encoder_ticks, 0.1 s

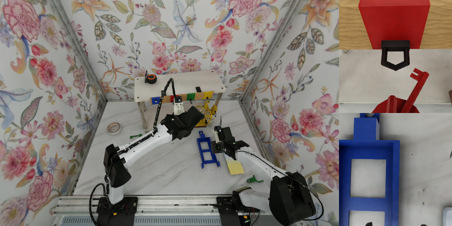R joints 15 73 40 -28 5 9, 293 -239 77, 49 5 -87, 9 -100 0, 39. L joints -56 109 109 -52 -51 -45, 368 0 293, 87 12 -48, 14 -99 0, 13. Camera -110 31 878, 64 1 -77, 0 -100 -1
2223,2876,2502,1735,2108,2149,39,1413,3288,3294,1455,1464,1541,13

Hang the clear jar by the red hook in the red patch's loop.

2223,2876,2502,1735,2108,2149,38,1432,3298,3295,1491,1483,1578,0
